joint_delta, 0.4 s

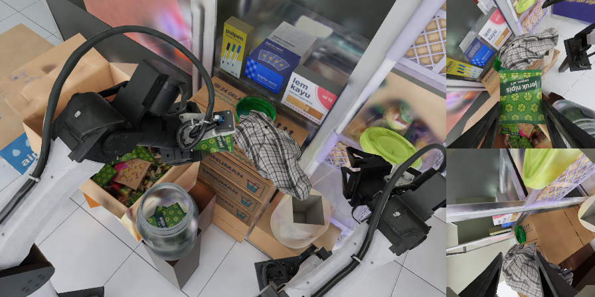R joints -63 41 59 -66 -53 49, 190 -384 714, 90 -1 -45, -45 -1 -90, 50. L joints -53 105 132 -73 11 41, 246 -64 780, 27 -65 -71, -93 1 -36, 62. Camera -81 -10 1297, 49 -15 -86, -16 -98 8

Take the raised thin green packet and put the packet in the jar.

R714568620411366278501 L475530585477558589496
